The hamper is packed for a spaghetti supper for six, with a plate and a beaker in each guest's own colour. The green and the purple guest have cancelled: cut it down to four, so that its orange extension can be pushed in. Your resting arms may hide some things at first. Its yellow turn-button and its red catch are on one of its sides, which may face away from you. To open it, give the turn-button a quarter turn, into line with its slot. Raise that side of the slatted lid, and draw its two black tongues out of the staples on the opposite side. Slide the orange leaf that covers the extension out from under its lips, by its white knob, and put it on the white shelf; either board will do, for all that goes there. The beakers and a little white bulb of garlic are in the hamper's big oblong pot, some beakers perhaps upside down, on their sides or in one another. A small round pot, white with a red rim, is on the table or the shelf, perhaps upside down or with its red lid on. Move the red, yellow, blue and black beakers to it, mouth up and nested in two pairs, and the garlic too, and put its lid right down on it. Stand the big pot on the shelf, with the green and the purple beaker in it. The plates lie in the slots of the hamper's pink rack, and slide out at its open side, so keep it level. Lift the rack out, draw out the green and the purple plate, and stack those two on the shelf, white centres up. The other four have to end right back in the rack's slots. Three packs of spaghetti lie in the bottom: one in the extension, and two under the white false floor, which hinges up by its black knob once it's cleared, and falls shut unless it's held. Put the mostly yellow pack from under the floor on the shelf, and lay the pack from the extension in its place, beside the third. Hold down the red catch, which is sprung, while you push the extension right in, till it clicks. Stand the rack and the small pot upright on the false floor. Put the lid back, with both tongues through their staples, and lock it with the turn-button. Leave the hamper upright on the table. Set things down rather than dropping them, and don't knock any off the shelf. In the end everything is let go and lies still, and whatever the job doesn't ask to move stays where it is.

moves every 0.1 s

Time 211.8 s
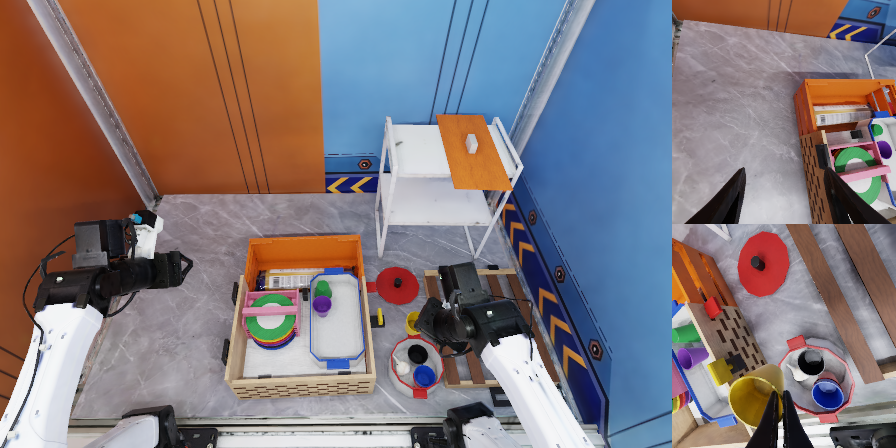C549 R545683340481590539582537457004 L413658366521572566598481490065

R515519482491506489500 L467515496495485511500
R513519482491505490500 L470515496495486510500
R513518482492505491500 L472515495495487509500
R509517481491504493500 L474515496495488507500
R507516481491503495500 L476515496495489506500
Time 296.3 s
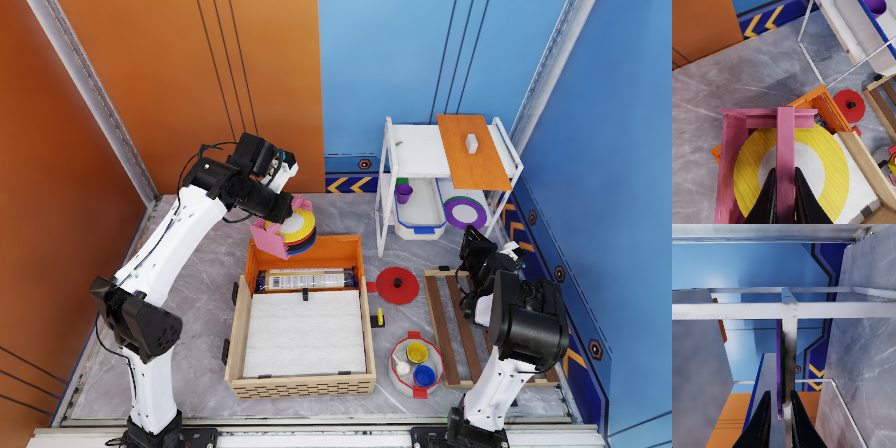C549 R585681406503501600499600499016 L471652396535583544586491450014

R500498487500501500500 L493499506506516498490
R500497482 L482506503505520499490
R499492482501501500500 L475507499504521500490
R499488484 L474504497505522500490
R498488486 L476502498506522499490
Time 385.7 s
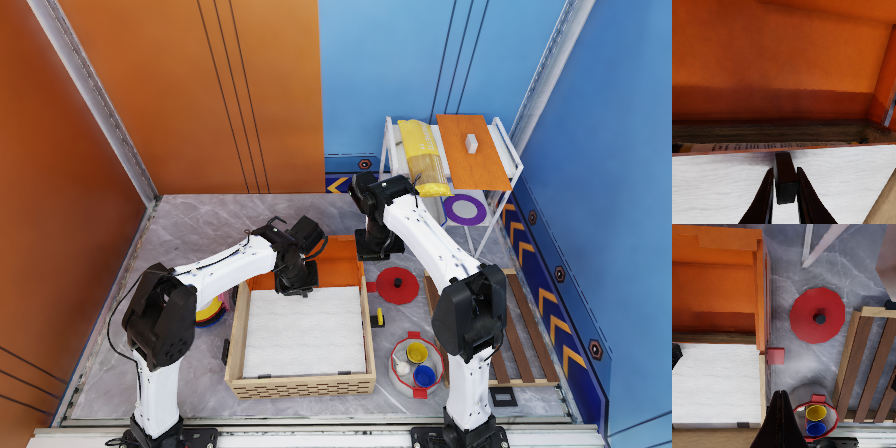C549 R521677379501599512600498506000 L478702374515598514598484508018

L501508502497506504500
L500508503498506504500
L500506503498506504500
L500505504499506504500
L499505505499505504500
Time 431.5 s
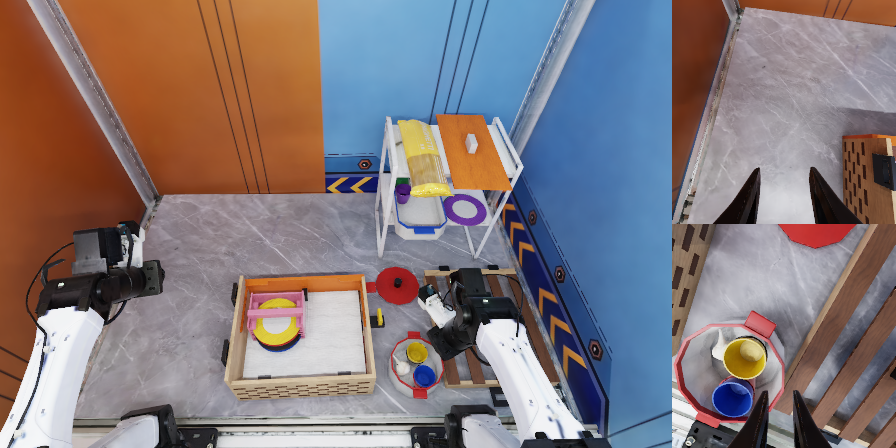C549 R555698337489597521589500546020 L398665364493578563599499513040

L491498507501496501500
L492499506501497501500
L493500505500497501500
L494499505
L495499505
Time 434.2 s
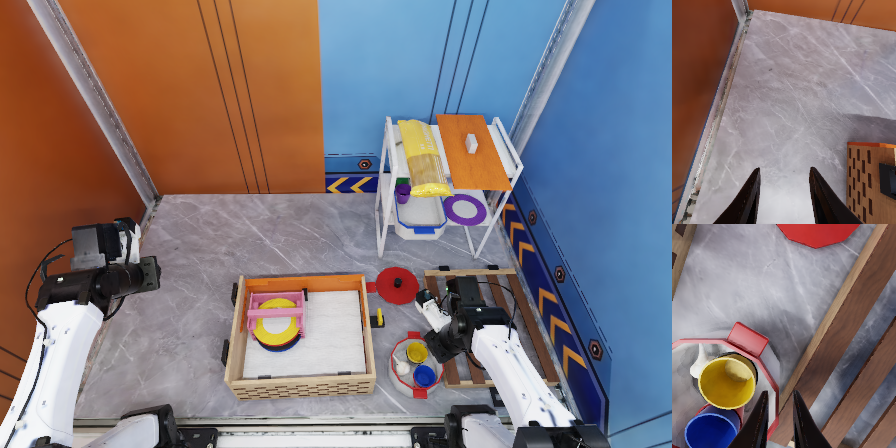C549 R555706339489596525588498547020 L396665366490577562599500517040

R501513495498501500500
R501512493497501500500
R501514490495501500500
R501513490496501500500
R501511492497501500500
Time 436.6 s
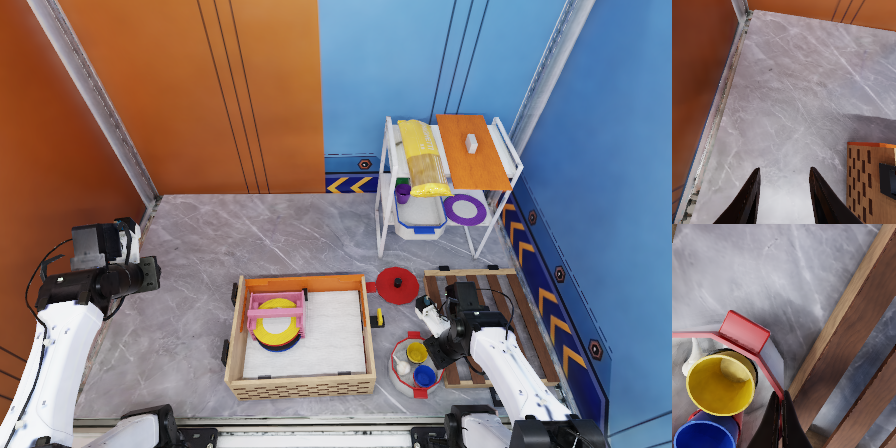C549 R555710337489597522589500546003 L396664366490577562599500517040

hold
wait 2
R500489493497500500498
R499479486494500501498
R498467485495501501498
R497457490
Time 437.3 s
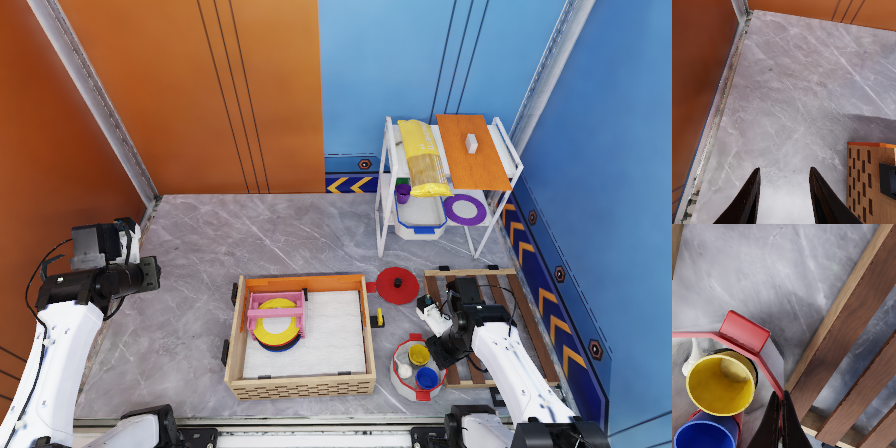C549 R555705334489598516589502546003 L396664366490577562599500517040

R496451489500504501498
R495450484498507501498
R494450478497509500498
R493450475497509500498
R494450474498510499498
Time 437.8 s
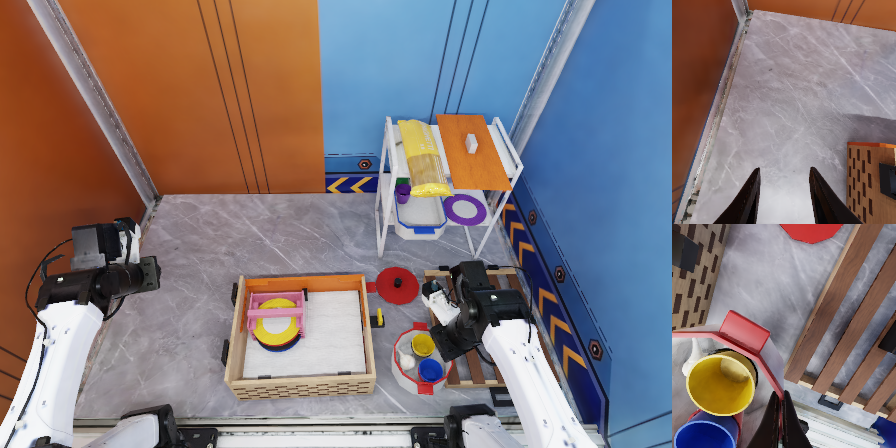C549 R554686331491598518591500541003 L396664366490577562599500517040

R495450475499512499498
R491449485503516500498
R487448495507519502498
R476461504508522504498
R468475508507525505498
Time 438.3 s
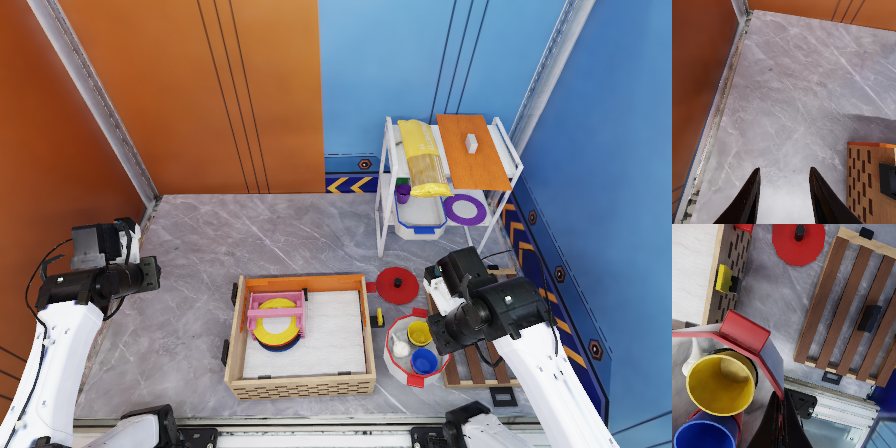C549 R547667328494596526596498530003 L396664366490577562599500517040

R468488509504524505498
R467492514504522505498
R465490519507519506498
R466489520509515507498
R464490520508513507498
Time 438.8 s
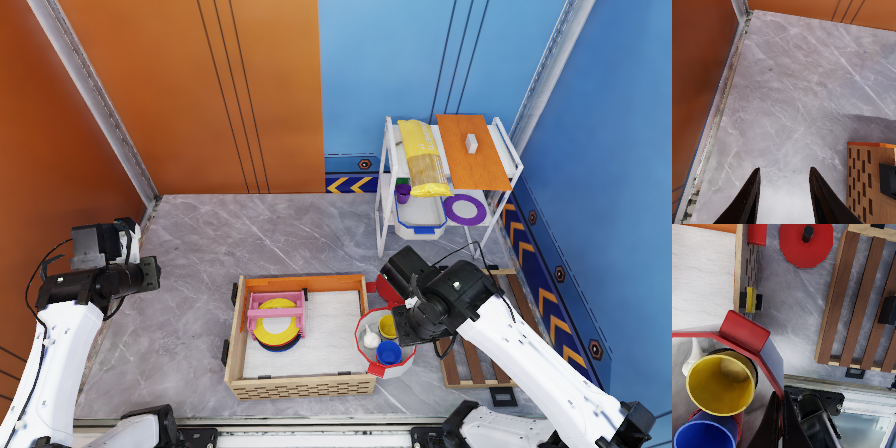C549 R535668331499597523599497516003 L396664366490577562599500517040

R464491519507512506498
R464492518505510505498
R465493516504510506498
R469492516505510506498
R471491515506509506498
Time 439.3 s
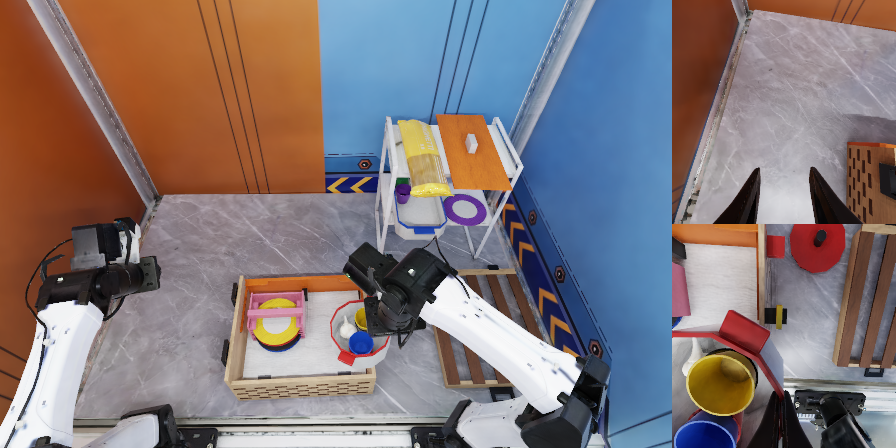C549 R522669335502598522600497506003 L396664366490577562599500517040

R474491515506508505498
R476490515506508505498
R479491514506508505498
R481491513506507504498
R486491510506505504498
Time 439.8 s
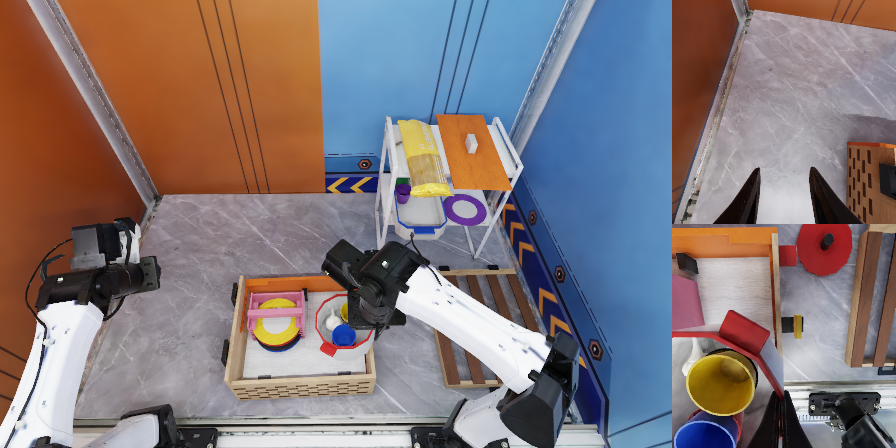C549 R515670338503598521600497500003 L396664366490577562599500517040

R487491509506504504498
R488492509505504504498
R488491509505503503498
R488492509505503503498
R488493507505502503498
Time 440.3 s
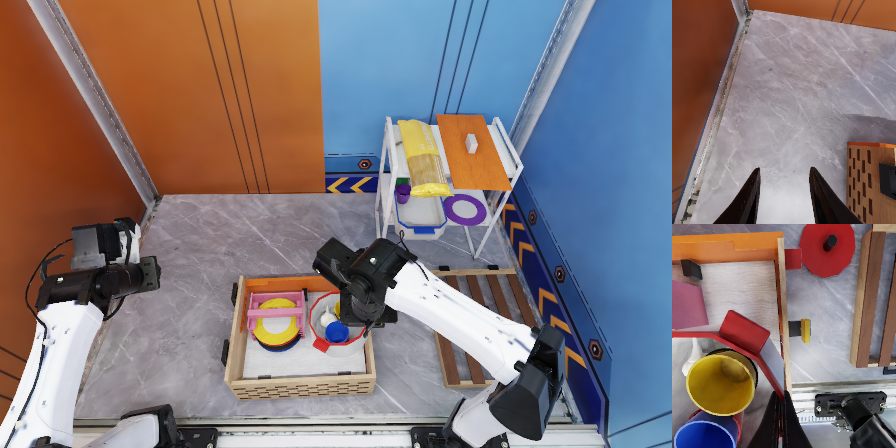C549 R513670339504598521600496497003 L396664366490577562599500517040

R489492506505502502498
R489492507505502502498
R491491507505502503498
R495491505505501503498
R496491505505501503498
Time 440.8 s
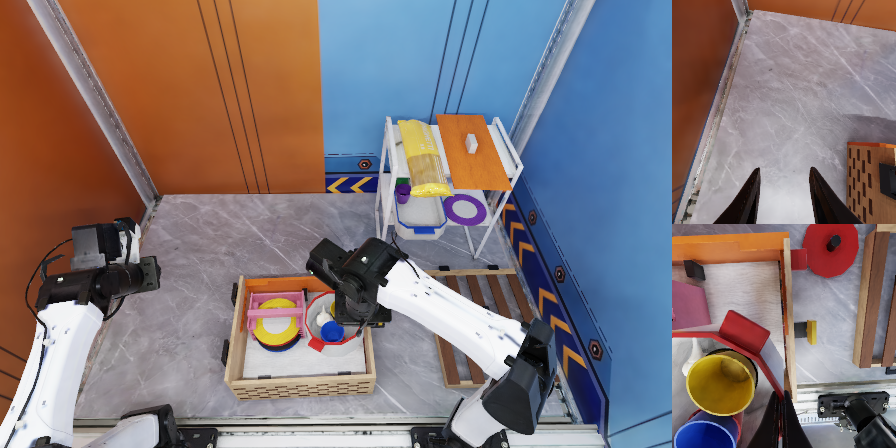C549 R510671340505598521600495497003 L396664366490577562599500517040

R496491505505501503498
R496491505505501503498
R496491505505501503498
R496491504504501503498
R497492503504501503498
R498495502503501502498
R499497501
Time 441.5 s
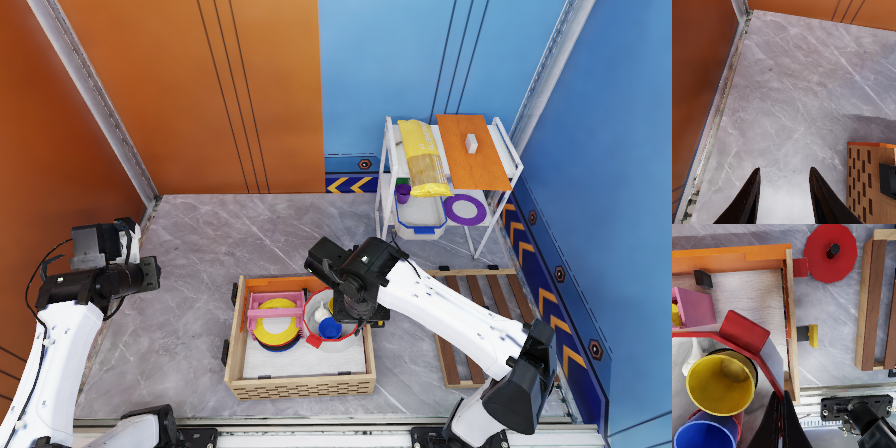C549 R509670341504597524600497496003 L396664366490577562599500517040

R500497500
R501497500
R501498500
hold
hold
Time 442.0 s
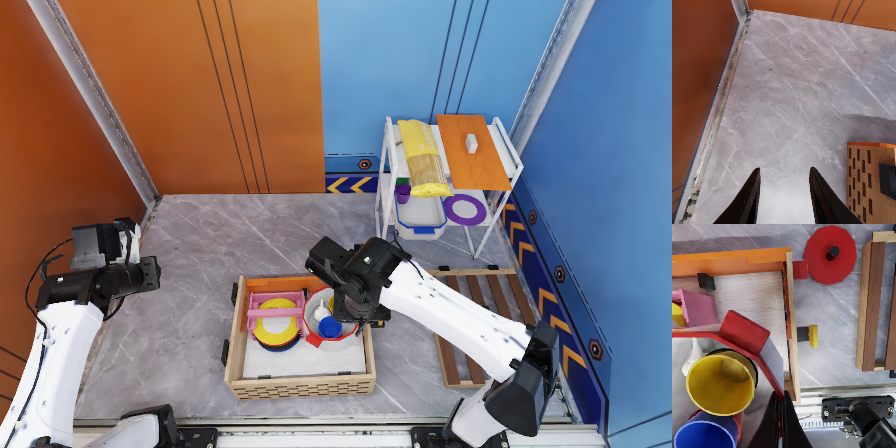C549 R509669341503597525600498495003 L396665366490577562599500517040

hold
hold
R494509504502500502498
R489517509504500505498
R490529508503500504498
R493536505
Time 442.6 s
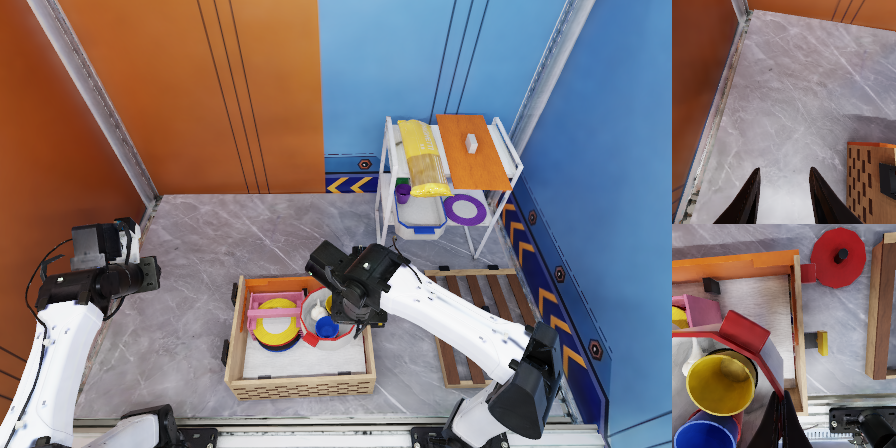C549 R508673343500596528600501495003 L396665366490577562599500517040

R495537503
R496534502
R497530501
R498527501
R498525500
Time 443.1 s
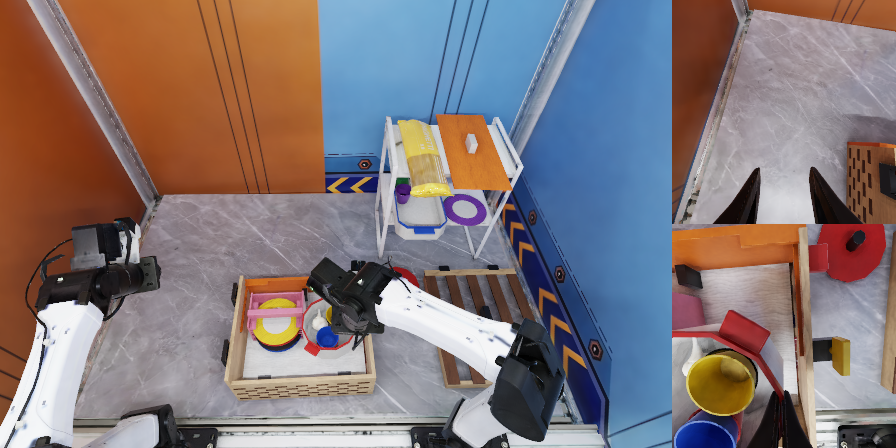C549 R508685343500596528600501495003 L396665366490577562599500517040

R498524500501500500498
R499522499
R499521499
R500520499
R501519499
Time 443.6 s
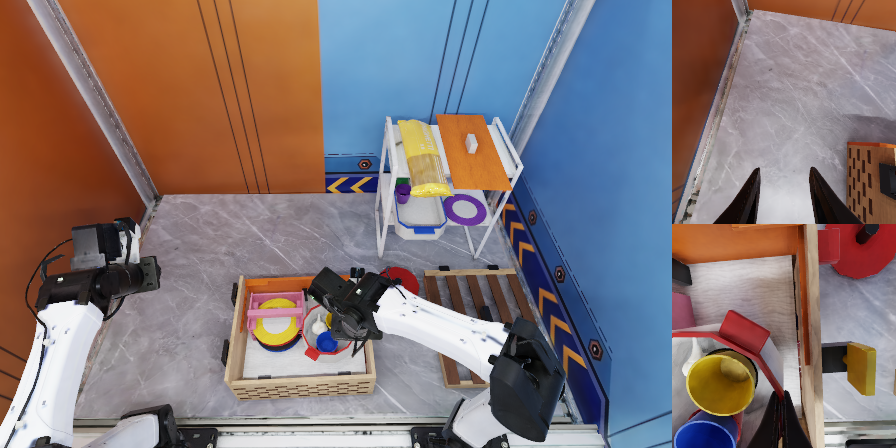C549 R507691343500596529600502495003 L396665366490577562599500517040

R501515499
R501515498
R502516497498500498498
R502515496
R504516495497500497498
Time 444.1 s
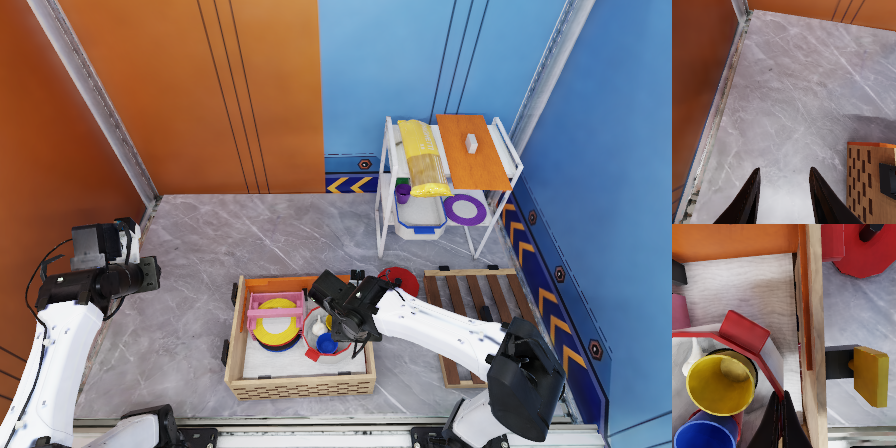C549 R507693343500596530600502495003 L396665366490577562599500517040

R506517493497500496498
R507517493496500496498
R507516493496500496498
R505513495497500496498
R505513495497500497498
R505513495497500497498
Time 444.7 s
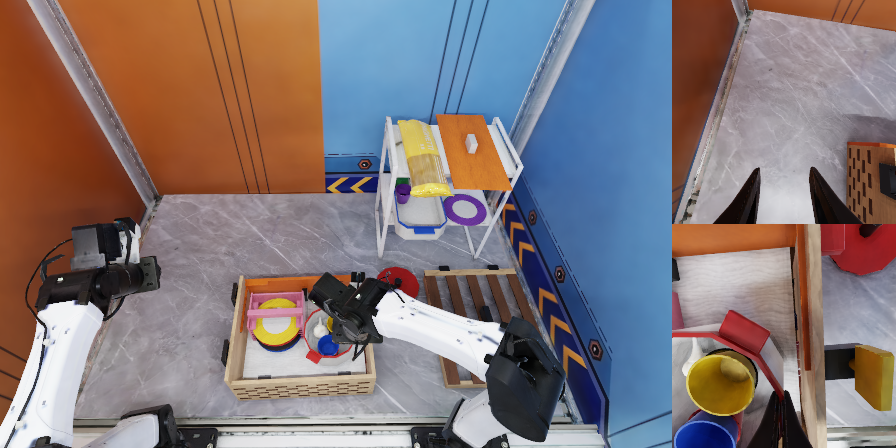C549 R508695343500596529600501495003 L396665366490577562599500517040

R505513495497500497498
R504510495497500497498
R501507497
R500504498
R500503498
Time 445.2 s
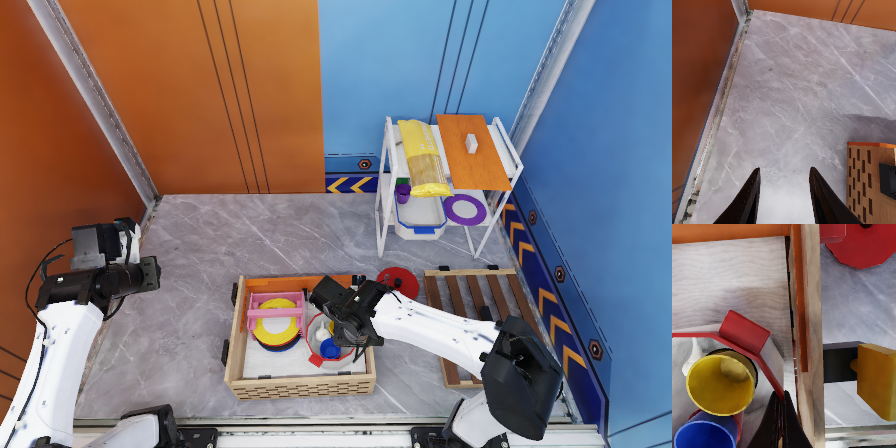C549 R509697342503596527600499495003 L396665366490577562599500517040

R500503498
R500502498
R500502499
R501502499
R500502499
R500502499
R500502499
R500502499
R500502499
R500502499499500499514
R500502499499500499514
R500501499499500500511
R501496500
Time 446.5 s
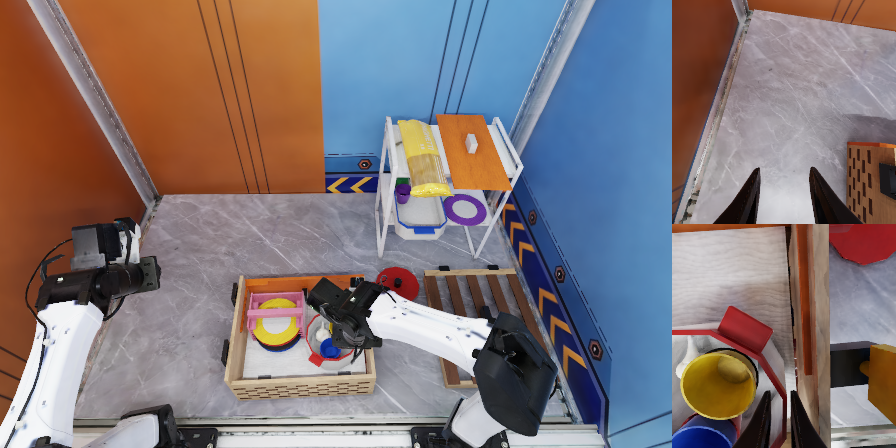C549 R509699341504597526600497495016 L396664366490577562599500517040

R501495500
R502495500
R502495500
R502496500
R502498500
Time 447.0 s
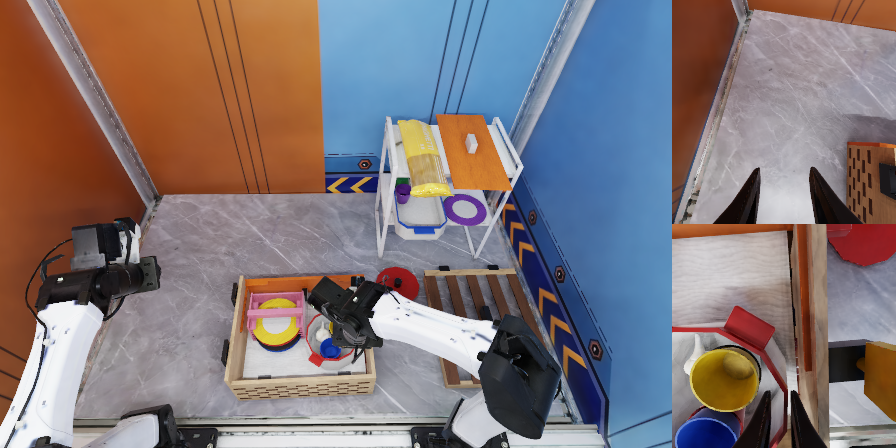C549 R508697341502596526600499495016 L396664366490577562599500517040

hold
R502501499
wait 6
R500491500503500502500
R500482501505500506500
R499470501508500509500
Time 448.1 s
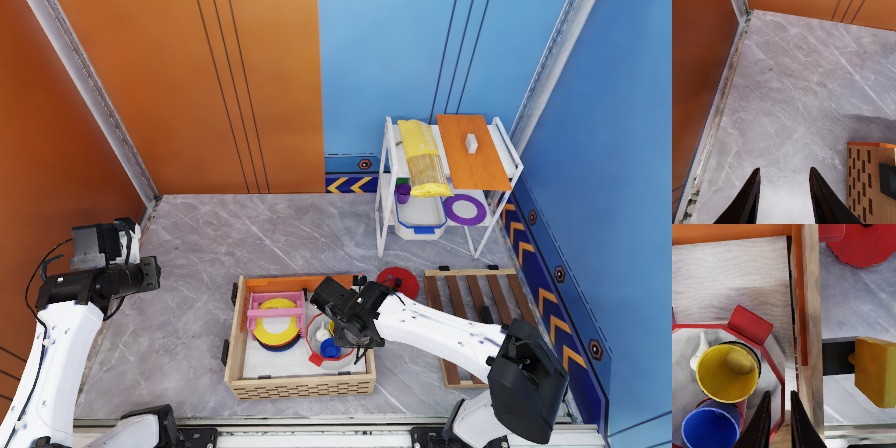C549 R509696341501596528600501495016 L396664366490577562599500517040

R499464502509500511500
R509470492506501507530
R519477483503501503530
R523485480501502500515
R529490476500501498500
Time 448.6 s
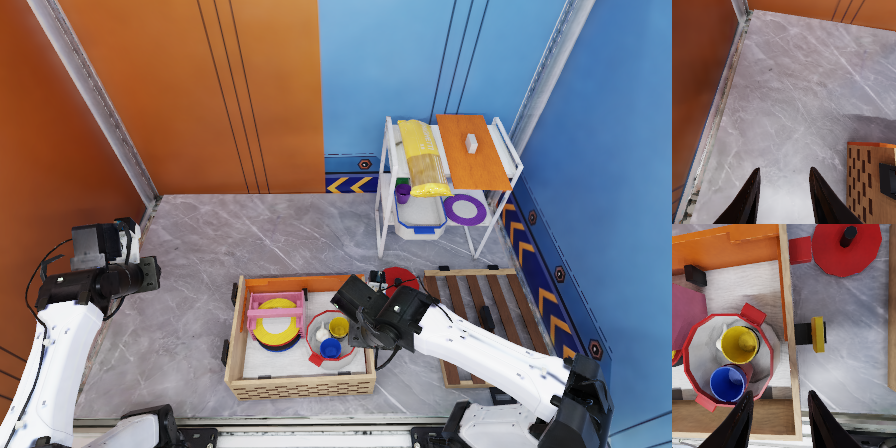C549 R513683337490593536599512495045 L396664366490577562599500517040

R530493473500500496500
R526494477500500496500
R527489485506501498500
R529485493511502499500
R529483509518499498500
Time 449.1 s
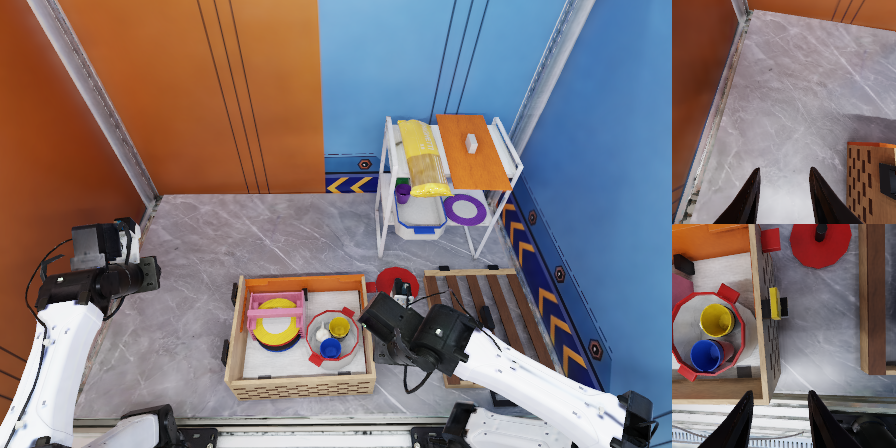C549 R525678328489591540599514496045 L396664366490577562599500517040

R527481525523496496500
R520486540524496494500
R512488549525496495500
R506487554525495495500
R504485557526495496500
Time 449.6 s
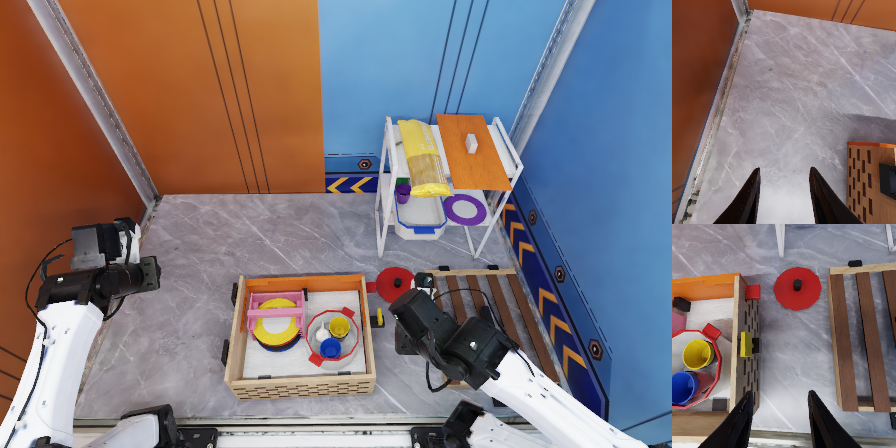C549 R536677339493580559600509500045 L396664366490577562599500517040

R504481559528496496500
R504478560529496496500
R500478547524496498500
R498479548524496499500
R497482551524496500500
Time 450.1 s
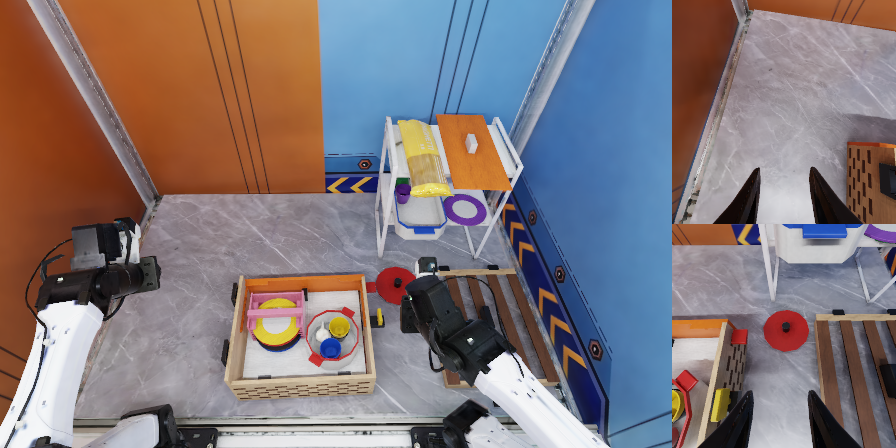C549 R541677354497566575600503502045 L396664366490577562599500517040

R495485545521496501500
R496488547520497501500
R494490549520498501500
R495491543518498502500
R495495542516500503500
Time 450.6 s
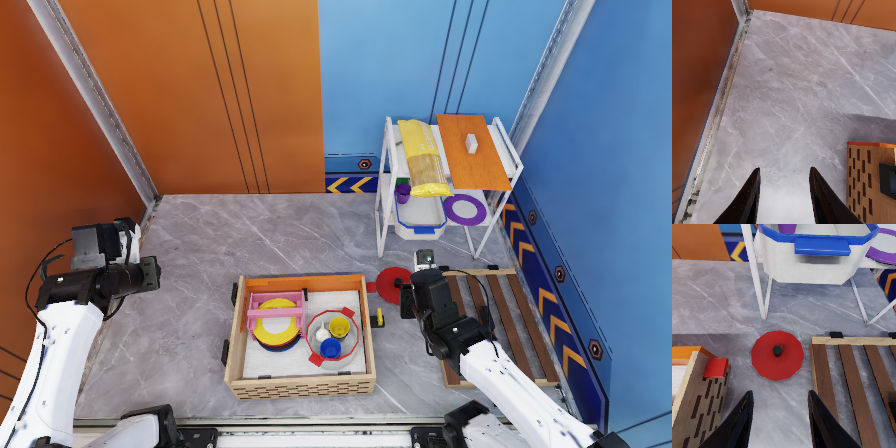C549 R543683366499559581600499502045 L396664366490577562599500517040

R494498542516500504500
R493495537514500504500
R492501535512500503500
R490501535511499503500
R490506535510499502500
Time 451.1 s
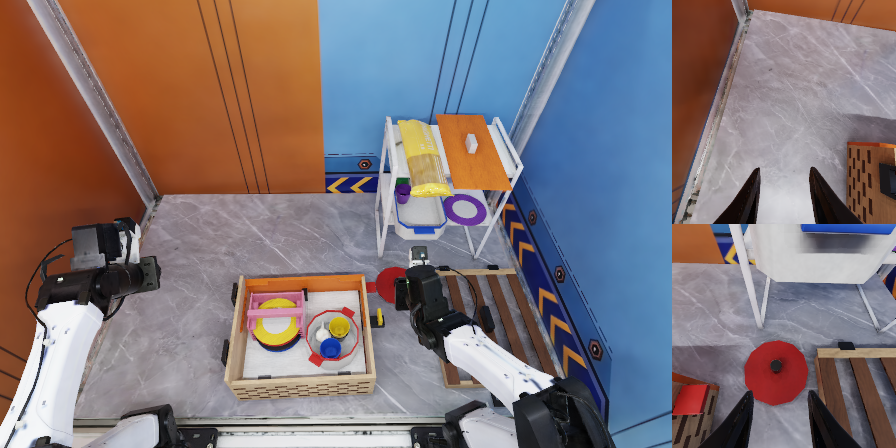C549 R543692376501557582600498500045 L396664366490577562599500517040

R491510533509499502500
R491505530509499503500
R491501530510499503500
R491499528510499503500
R491498528510499503500
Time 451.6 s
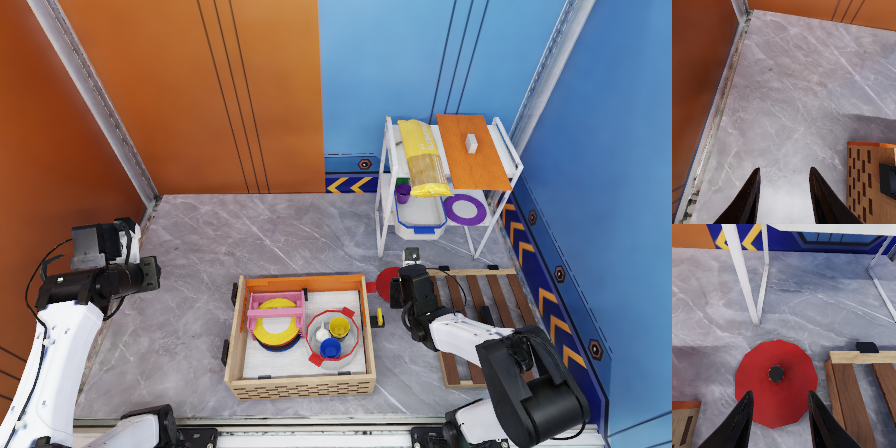C549 R542703382502558581600497500045 L396664366490577562599500517040

R492496526509499503500
R492494526509499503500
R492491526510499503500
R491489526510499503500
R491484525510499503500
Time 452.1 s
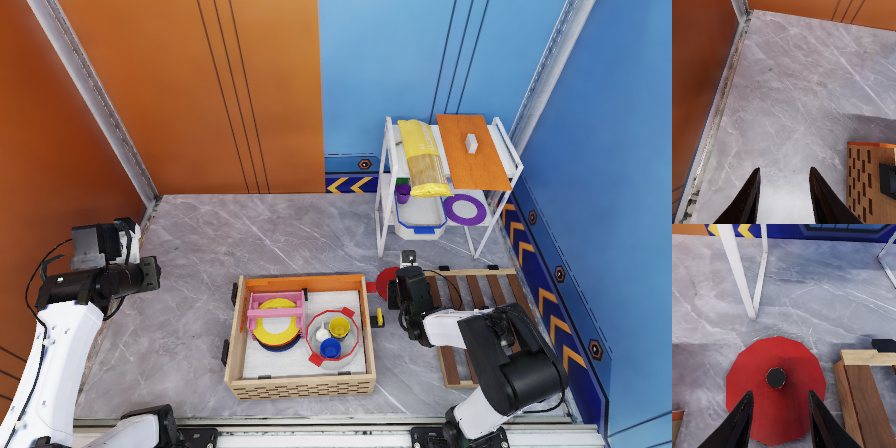C549 R542709384502560580600497500045 L396664366490577562599500517040

R491483524510499503500
R491483524510499503500
R492486522509499502500
R493489520508499502500
R493489519507499502500
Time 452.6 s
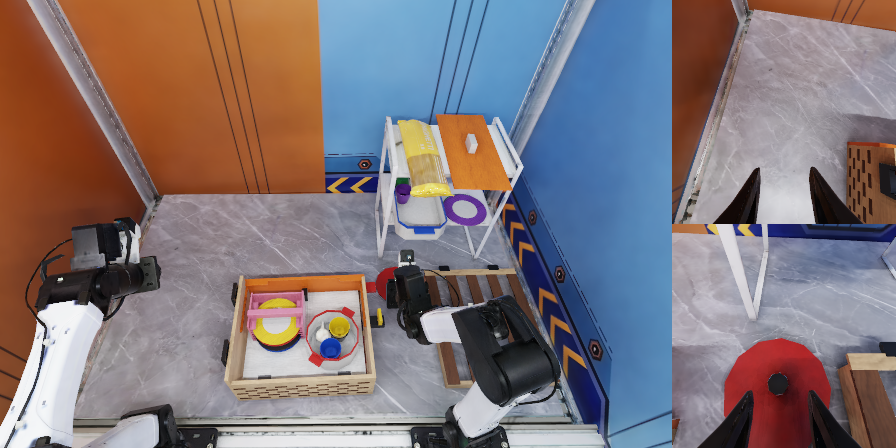C549 R541711386502560580600497500045 L396664366490577562599500517040

R494489519507499502500
R493486519507499502500
R493485519508499502500
R493483519508499502500
R493484518508499502500
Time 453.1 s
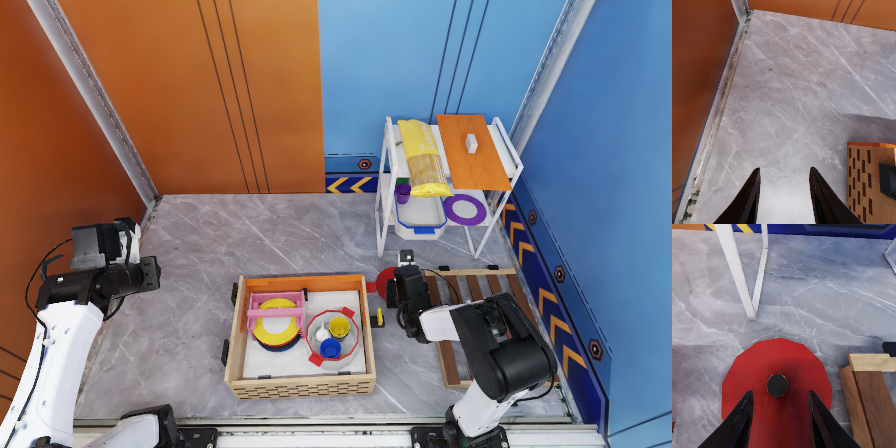C549 R541712386502560580600497500045 L396664366490577562599500517040

R493484517508499502500
R493485517508499502500
R494486515507499502500
R496489511506500502500
R497493506504500501500
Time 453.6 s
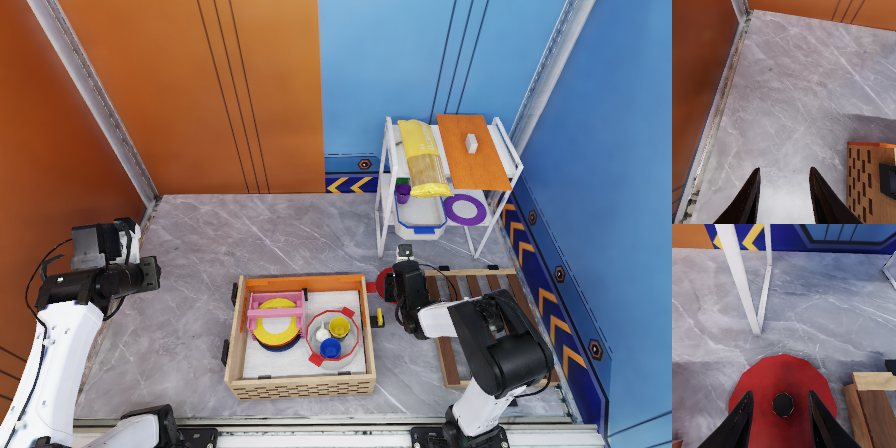C549 R540708391501556583600498500045 L396664366490577562599500517040

R499497502
hold
hold
hold
R501501499
hold
R501501499
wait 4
R501503502501501501500
R501505505504503502500
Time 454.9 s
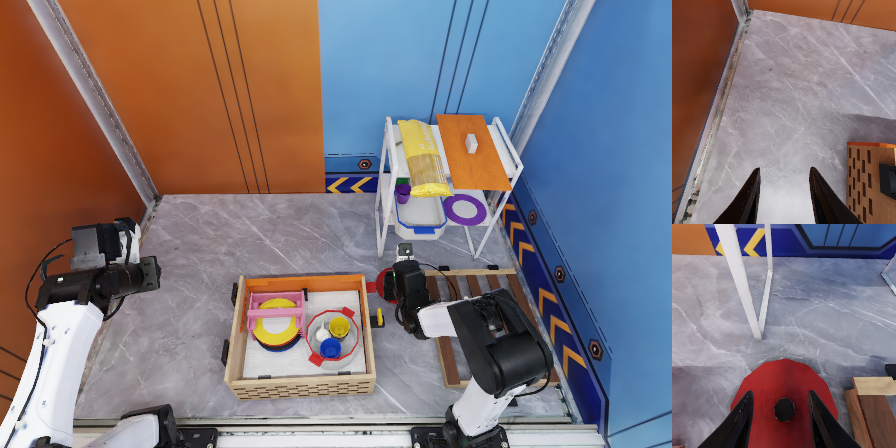C549 R540708391501554584600499500045 L396664366490577562599500517040

R500509505504502501500
R500511503503502501500
R501510501503502502500
R501510499502501502500
R501512497
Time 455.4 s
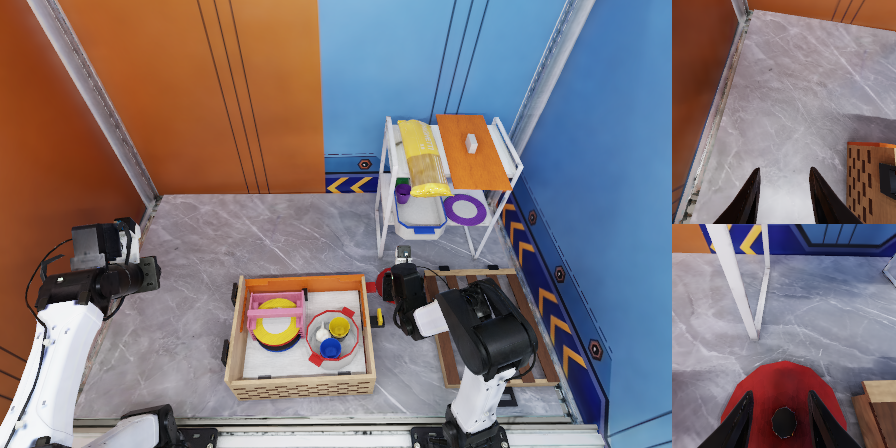C549 R540712393502552585600498499045 L396664366490577562599500517040

R501512496
R501509496
R501509495500501501500
R502509494499501501500
R502512492497501500500
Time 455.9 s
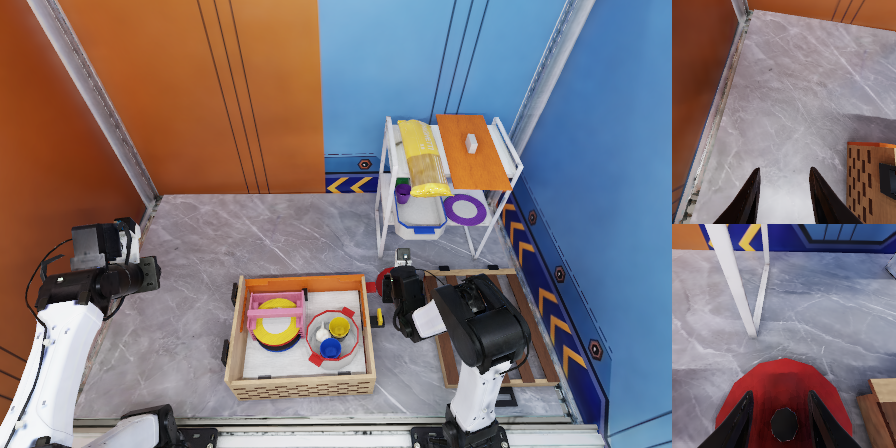C549 R540715393502552585600498499045 L396664366490577562599500517040

R503514491496501500500
R502512491497501500500
R502512491497501500500
R502510492
R501508492
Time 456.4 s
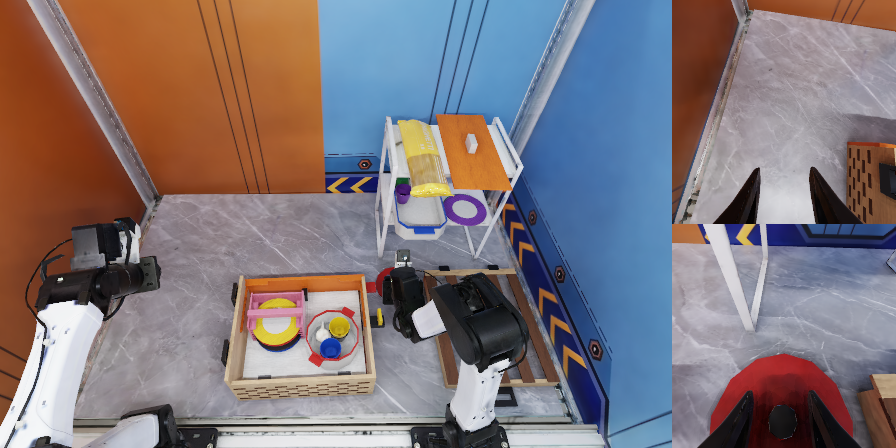C549 R540716393503553584600498498045 L396664366490577562599500517040

R501508493
R501507493
R501506494
R500503497
hold
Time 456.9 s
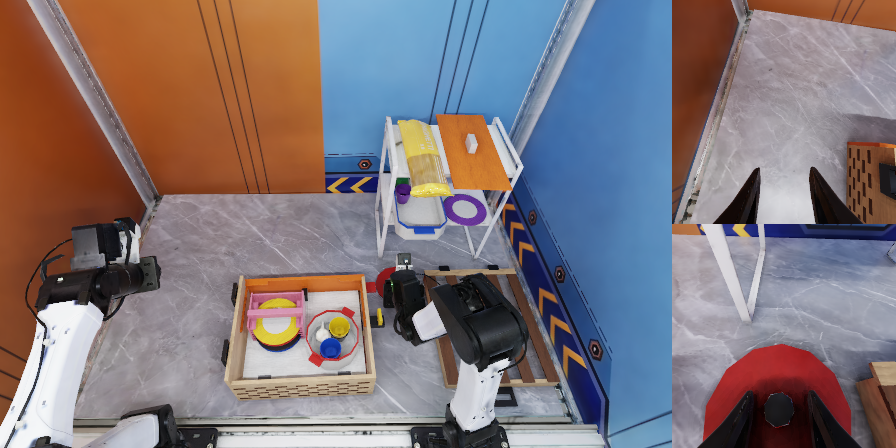C549 R541718391503555583600498498045 L396664366490577562599500517040

hold
hold
R499499500500500500494
R500500500500500500494
R500500500500500500488
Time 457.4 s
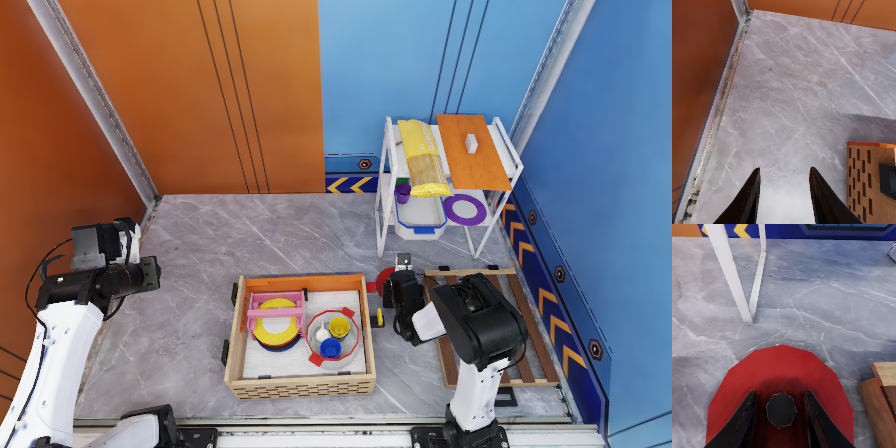C549 R541718391503555584600498498038 L396664366490577562599500517040

R500500500500500500488
R500500500500500500488
R500500500500500500488
R500500500500500500488
R500500500500500500488
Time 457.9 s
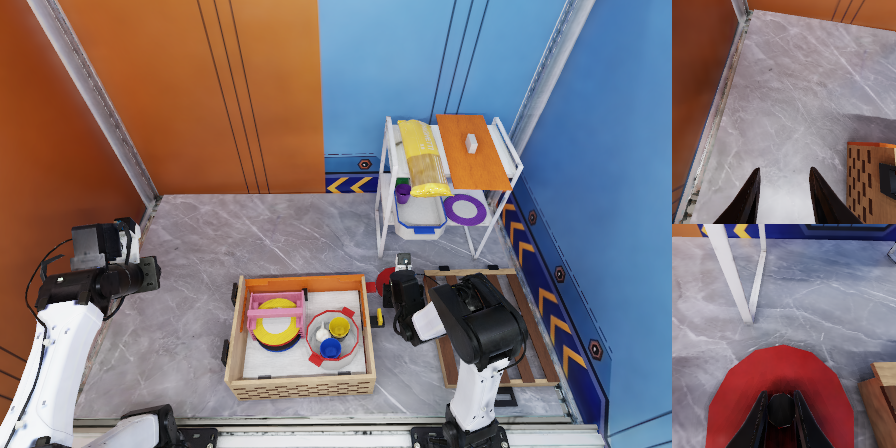C549 R541718391503555584600498498021 L396664366490577562599500517040

R500500500500500500494
R500500500500500500494
R500500500500500500494
R500500500500500500504
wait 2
R502497496496500499500
R503494491493500498500
R503483491494500498500
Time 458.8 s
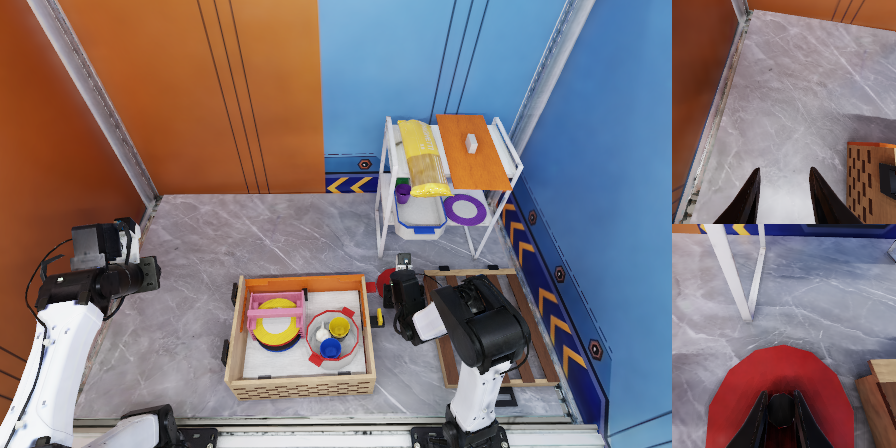C549 R541718390503556583600498498021 L396664366490577562599500517040

R503474493495499499500
R507468489499499500500
R511466485
R517470476501499500500
R524479467499500499500
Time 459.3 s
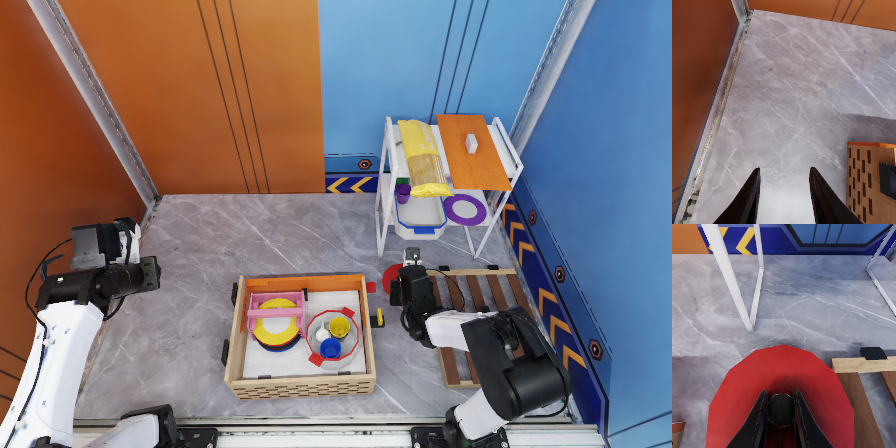C549 R545705384504555583600499497021 L396664366490577562599500517040

R519491472497500498500
R518486474498504499500
R518478474500508500500
R513466476504516501500
R506458482507522502500
